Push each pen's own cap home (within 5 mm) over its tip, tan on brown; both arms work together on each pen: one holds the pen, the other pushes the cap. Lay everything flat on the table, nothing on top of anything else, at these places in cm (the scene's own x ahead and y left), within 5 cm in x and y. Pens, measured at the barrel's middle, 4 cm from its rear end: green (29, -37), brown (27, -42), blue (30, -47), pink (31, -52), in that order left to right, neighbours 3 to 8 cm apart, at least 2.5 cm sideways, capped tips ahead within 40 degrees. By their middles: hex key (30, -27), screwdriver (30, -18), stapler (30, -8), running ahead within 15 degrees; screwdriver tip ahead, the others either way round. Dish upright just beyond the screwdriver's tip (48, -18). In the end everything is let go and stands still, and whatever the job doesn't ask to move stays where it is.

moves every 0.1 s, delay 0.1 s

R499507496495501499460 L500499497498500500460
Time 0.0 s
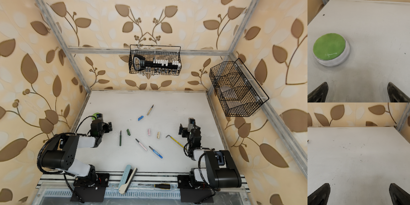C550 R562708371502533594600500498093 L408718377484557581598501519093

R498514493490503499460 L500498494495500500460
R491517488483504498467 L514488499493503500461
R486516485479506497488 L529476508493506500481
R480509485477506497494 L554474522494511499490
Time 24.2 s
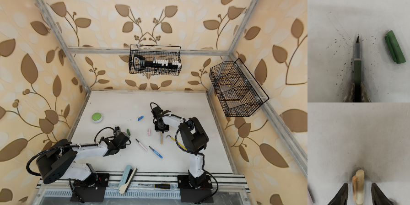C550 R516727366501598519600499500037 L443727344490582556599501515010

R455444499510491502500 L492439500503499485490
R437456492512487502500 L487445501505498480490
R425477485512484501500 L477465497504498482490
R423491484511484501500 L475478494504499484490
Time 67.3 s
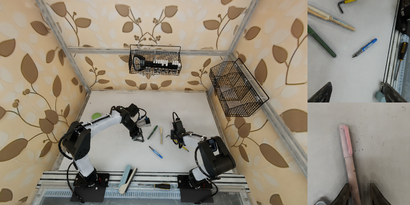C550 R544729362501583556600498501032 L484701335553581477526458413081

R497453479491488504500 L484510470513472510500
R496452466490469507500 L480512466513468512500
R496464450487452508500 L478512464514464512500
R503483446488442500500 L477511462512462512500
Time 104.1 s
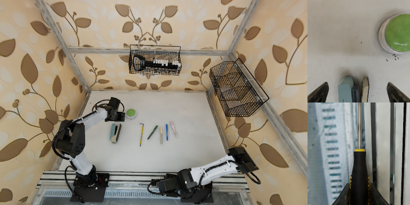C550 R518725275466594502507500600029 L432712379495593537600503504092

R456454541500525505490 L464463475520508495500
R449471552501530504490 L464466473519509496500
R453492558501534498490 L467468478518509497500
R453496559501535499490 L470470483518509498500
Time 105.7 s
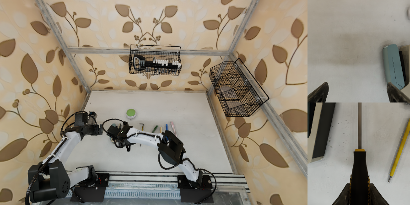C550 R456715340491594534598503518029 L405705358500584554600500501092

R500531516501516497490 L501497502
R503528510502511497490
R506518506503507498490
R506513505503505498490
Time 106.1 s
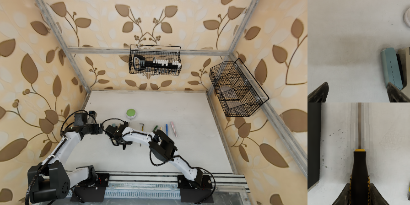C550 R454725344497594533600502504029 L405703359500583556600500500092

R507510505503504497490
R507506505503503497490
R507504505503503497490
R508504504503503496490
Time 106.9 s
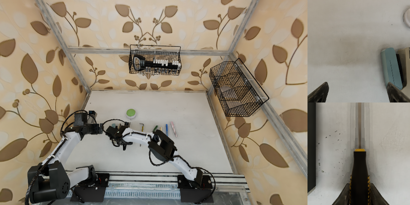C550 R454727345498594535600502502029 L405703359500583556600500500092

R504500501
R502498501
R500498501
R499498501
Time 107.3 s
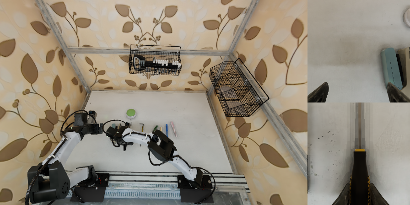C550 R456728345501594535600499500029 L405703359500583556600500500092

R498498501
R498498501
R498498500
R498499500
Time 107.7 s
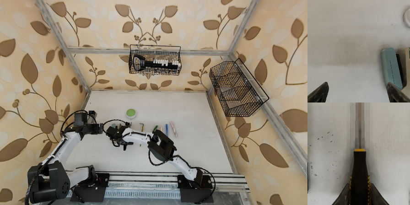C550 R456728346501594535600499500029 L405703359500583556600500500092

R498499500
hold
hold
hold
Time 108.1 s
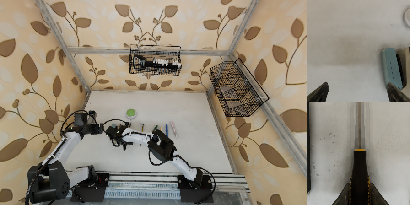C550 R455727346500593535600500500029 L405703359500583556600500500092

hold
R500500499500499500525
R500500499500499500525
R501500499500499500522
hold
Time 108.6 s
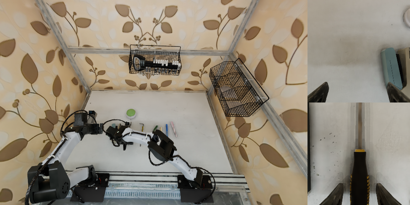C550 R455727346500593536600500500052 L405703359500583556600500500092

R503490498499500499500
R506480497499500498500
R514462498500500499500
R522447500502500501500
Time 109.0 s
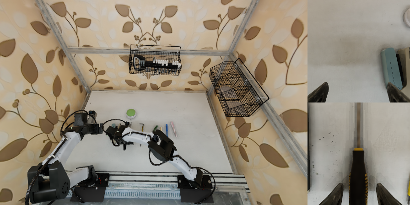C550 R456726346502594535600498500052 L405703359500583556600500500092

R537448502505500503500
R549453505507500506500
R562468504507499505500
R565479505508499504500
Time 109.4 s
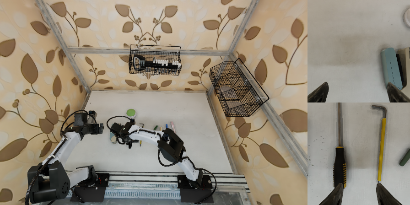C550 R469715345501593537600499499052 L405703359500583556600500500092

R567485504508498503500
R567486504508498503500
R569485504508497503500
R570485504508497503500
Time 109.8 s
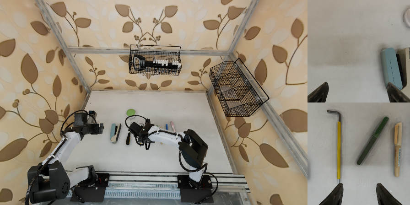C550 R494712344502592540600499498052 L405703359500583556600500500092

R571486503508496502500
R571489501507496501500
R570491500506494502500
R569493498505493502500
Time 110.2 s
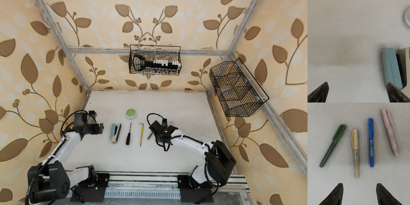C550 R521709345502589545600500495052 L405703359500583556600500500092

R566494497505492503500
R562494497505490503500
R555494498505489503500
R549495499505487502500
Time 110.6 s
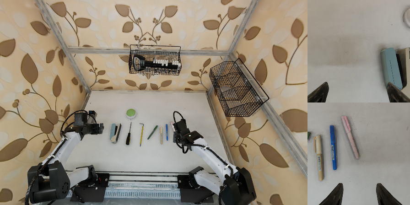C550 R548706344503587550600501491052 L405703359500583556600500500092

R539496500505487500500
R533498501504487499500
R521498502504487499500
R513498503504489499500
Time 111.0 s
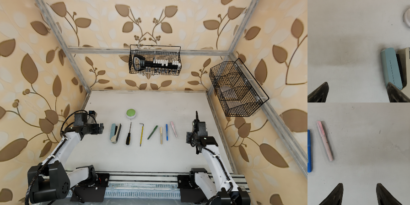C550 R566705343505586552600500491052 L405703359500583556600500500092

R501498504504489500500
R494498504504491501500
R492498505504493502500
R492498505504494503500
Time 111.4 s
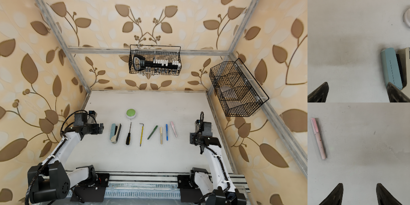C550 R570705343504586551600498496052 L405703359500583556600500500092

R492498505504495503500
R493498505504496503500
R494498504504497502500
R496498503503498501500
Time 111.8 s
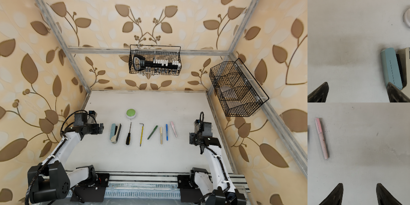C550 R569705343501585553600499499052 L405703359500583556600500500092

R498499502
R499499502
hold
hold
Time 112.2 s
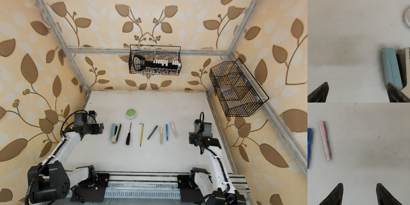C550 R568704344500584555600500500052 L405703359500583556600500500092

hold
hold
R498502500499503499483
R496502501498505498483
R486503504497508497490
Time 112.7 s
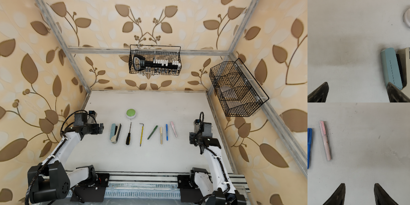C550 R567704344499584555600500501041 L405703359500583556600500500092

R479503506496513496500
R465502510496517498500
R457498514496521499500
R453497515496524501500
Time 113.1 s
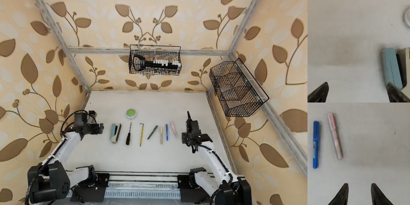C550 R555708345502588548600498501036 L405703359500583556600500500092

R453498513495527502500
R455499510495528501500
R455500509494527501500
R456500508494526500500
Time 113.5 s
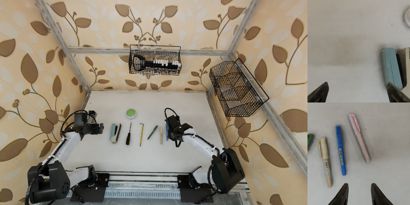C550 R535710349506592540599500486036 L405703359500583556600500500092

R457501508494526499500
R455502507493525499500
R454502506493524499500
R453505508494523500500
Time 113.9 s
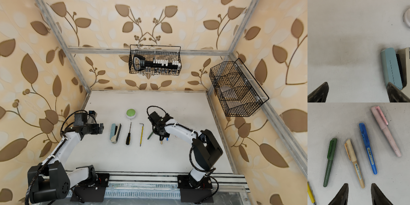C550 R515712354509594532595501467036 L405703359500583556600500500092

R452508509494521501500
R465518506495517501500
R478526502496514500500
R497527495496510497500
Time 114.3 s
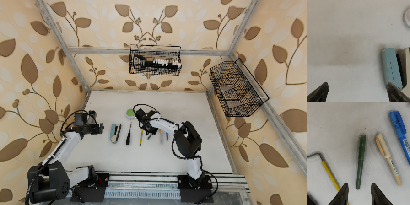C550 R498716359510596527588504453036 L405703359500583556600500500092

R503522495497507496500
R504512495498504497500
R505507494499503497500
R507506493498502496500
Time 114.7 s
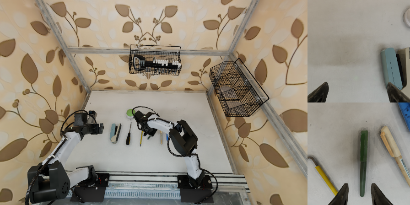C550 R496721359511596525585504448036 L405703359500583556600500500092

R507505493498501495500
R508504493498501495500
R508504493498501495500
R508504494498501495500
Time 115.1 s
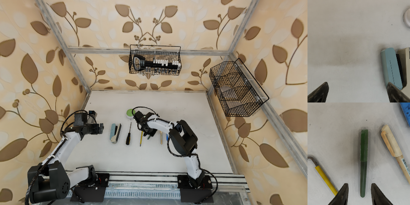C550 R496722359511596525585504447036 L405703359500583556600500500092

R508504495498501496500
R507503497499501496500
R505501499
R503500501
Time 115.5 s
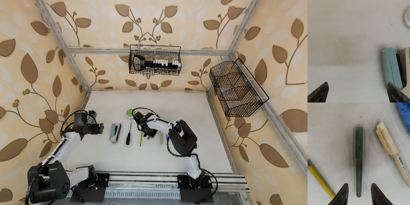C550 R497723357514596523584501446036 L405703359500583556600500500092

hold
R500499502
hold
hold
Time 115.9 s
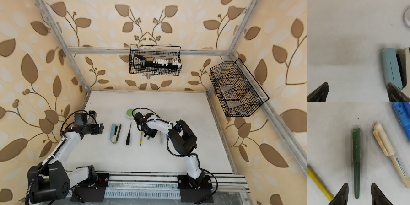C550 R498723357515596523584499446036 L405703359500583556600500500092

hold
R496505504500500501500
R493511507501500502500
R495517509
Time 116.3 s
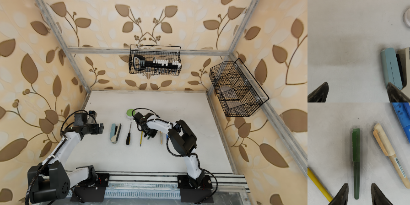C550 R498724357516596523584499446036 L405703359500583556600500500092

R496519511502500503500
R500516509501500502500
R502513506
R503508505
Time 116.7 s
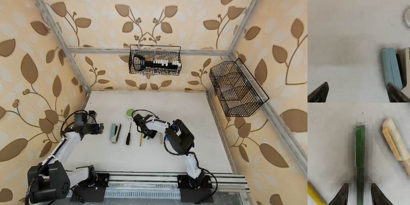C550 R497729358516596523584499446036 L405703359500583556600500500092

R503505505
R503505505
R503505505
R503505505
R503505505
R503505505
R503505505
R503505505
R503505505
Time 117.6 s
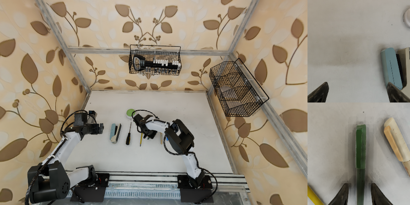C550 R497729358515596523584499446036 L405703359500583556600500500092

R503505504
R503505505
R503505505
R503505504500501501464
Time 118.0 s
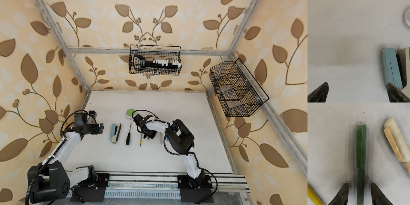C550 R497729359515596523585499447036 L405703359500583556600500500092

R503505505500501501464
R504505502499501500485
R505504500498501499490
R508494497497501498490
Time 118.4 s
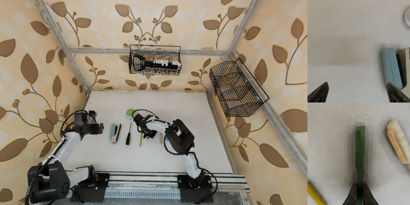C550 R497729360514596525584501446010 L405703359500583556600500500092

R511483494495500496490
R509460496497493498490
R502438499499485501490
R495440506505465506490
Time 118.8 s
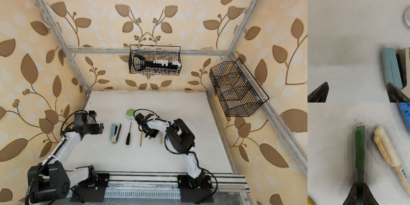C550 R501728359519596520585495448010 L405703359500583556600500500092

R491448511509449511490
R497483506507452508490
R498516502504460503490
R491526501502473502490
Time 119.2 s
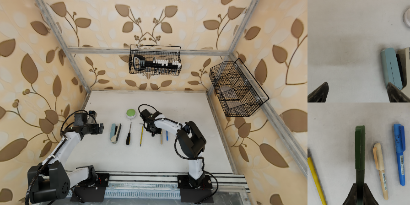C550 R505720360507596527598499481010 L405703359500583556600500500092

R486521501502483504490
R483510505502490505490
R485505504502494505490
R487500504502496505490
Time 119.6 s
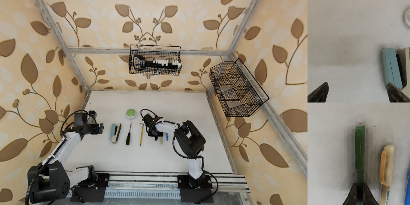C550 R506729358505596526600496498010 L405703359500583556600500500092

R487498503501497505490
R487498503501497505490
R487498503501498505490
R487498503501498506490
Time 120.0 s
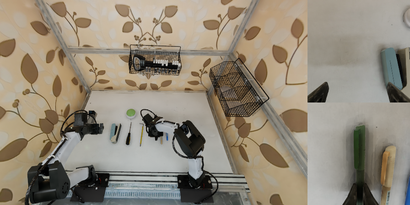C550 R506729358505596526600495499010 L405703359500583556600500500092

R487498503501498506490
R487498503501498506490
R487498503501499506490
R487498503501499506490
R487498503501499506490
R487498503501499506490
R487498503501499506490
R487498503501499506490
R487498503501499506524
R487498503501499506524
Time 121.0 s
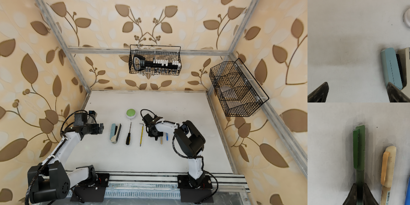C550 R506729358505596526600495499012 L405703359500583556600500500092

R487497502501499506519
R486497500501498505500
R489489497499498504500
R494480494498498502500
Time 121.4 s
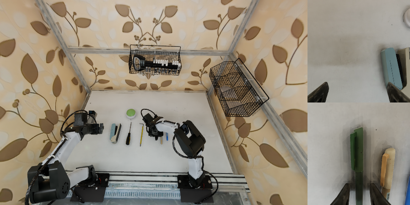C550 R506729359504596527600496499032 L405703359500583556600500500092

R503458495500499503500
R510437497504499504500
R527432498509499506500
R544438499513499507500
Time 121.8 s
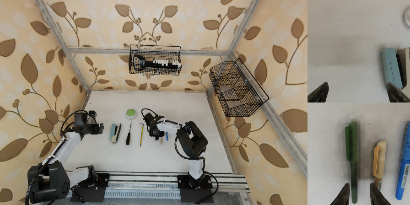C550 R509723357504597525600496499032 L405703359500583556600500500092

R562458491513498504500
R569475486511497501500
R567480487511495501500
R564477491513494503500
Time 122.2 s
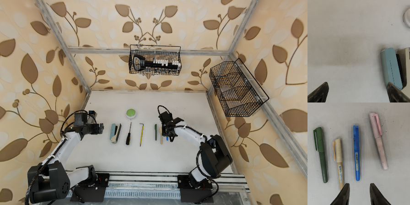C550 R531713353502594534600499496032 L405703359500583556600500500092

R563475492514493504500
R562475492514491504500
R552478495513490502500
R543480497512490500500
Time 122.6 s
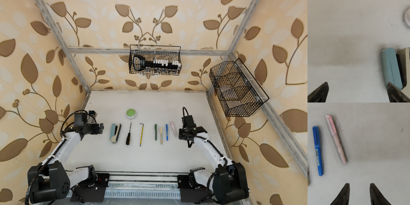C550 R557709348502591542600501491032 L405703359500583556600500500092

R526483500510489498500
R515485503509490498500
R504486505508491499500
R498487507507493500500
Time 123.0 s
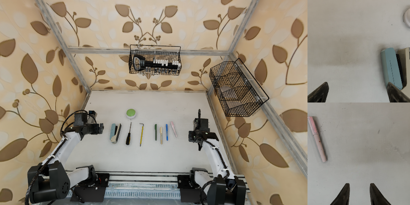C550 R569708345503589546600500495032 L405703359500583556600500500092

R494486508507494501500
R494486508507495501500
R495486508507496501500
R495486508507497501500
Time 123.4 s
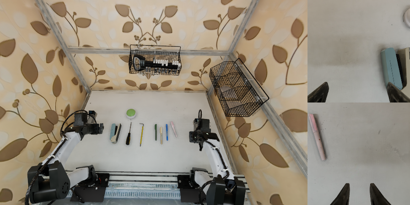C550 R569708345502589546600499498032 L405703359500583556600500500092

R496487507507498501500
R497490506505499501500
R498494505503499501500
R499497503
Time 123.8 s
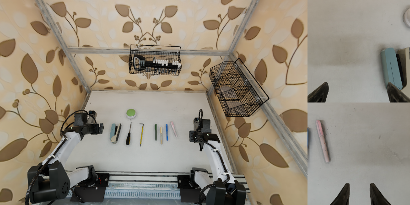C550 R568705347500586551600500500032 L405703359500583556600500500092

R500497503
R500498502
R500498502
R501498502
R501498501
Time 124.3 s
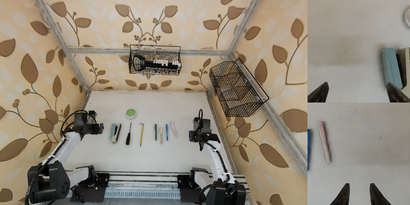C550 R568705347499586551600501501032 L405703359500583556600500500092

hold
hold
hold
hold
